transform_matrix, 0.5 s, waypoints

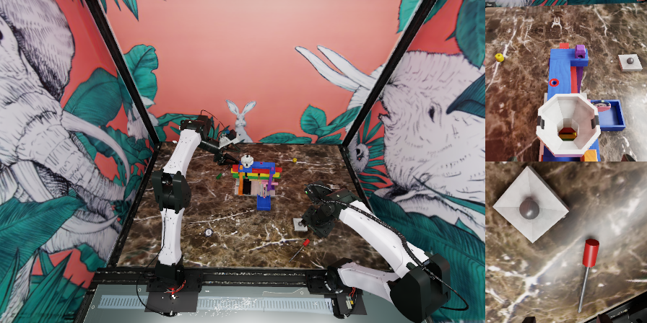R 165 -215 118, 5 7 -100, -68 -72 -8, 39. L 426 78 245, -5 -87 -49, -100 5 1, 67. Camera -129 56 874, 64 -1 -77, 1 -100 1
right matrix: 0.727 -0.685 0.047 0.165 -0.686 -0.724 0.068 -0.215 -0.012 -0.082 -0.997 0.118; gripper: 0.039
left matrix: -0.019 -0.999 -0.048 0.426 -0.494 0.052 -0.868 0.078 0.869 0.007 -0.494 0.245; gripper: 0.067

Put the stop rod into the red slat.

right matrix: 0.673 -0.739 -0.010 0.148 -0.739 -0.673 0.001 -0.227 -0.007 0.006 -1.000 0.105
left matrix: -0.020 -0.999 -0.048 0.426 -0.493 0.052 -0.868 0.078 0.870 0.006 -0.494 0.245; gripper: 0.068
